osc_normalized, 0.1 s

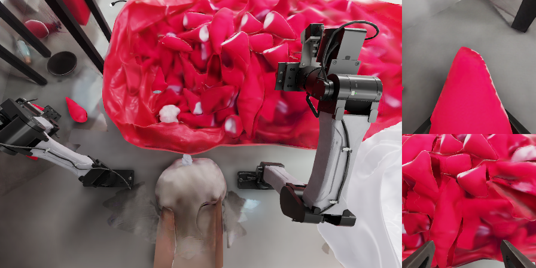R 249 -318 373, 69 -1 -73, 0 -100 0, 80. L 268 651 19, 49 63 -61, 77 -63 -3, 67. Camera -102 -75 854, 33 2 -94, 2 -100 -1

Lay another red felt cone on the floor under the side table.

[0.000, 0.000, 0.000, 0.000, 0.000, 0.000, -0.77, 0.000, 0.000, 0.000, 0.000, -0.007, 0.000, -0.38]
